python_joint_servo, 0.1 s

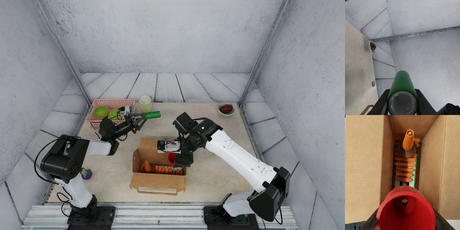R joints 43 79 80 -74 -17 -45, 175 -74 231, 1 41 -91, 100 -1 1, 62. L joints -14 102 41 72 43 -91, 397 84 247, 52 -84 14, -17 6 98, 35. Camera -145 -56 875, 66 0 -75, 0 -100 1
right.servo_j([0.745, 1.378, 1.395, -1.284, -0.304, -0.778])
right.gripper.move(0.062)
left.servo_j([-0.248, 1.775, 0.719, 1.252, 0.759, -1.588])
left.gripper.move(0.035)

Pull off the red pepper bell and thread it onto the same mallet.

right.servo_j([0.745, 1.372, 1.371, -1.242, -0.303, -0.773])
right.gripper.move(0.056)
left.gripper.move(0.029)
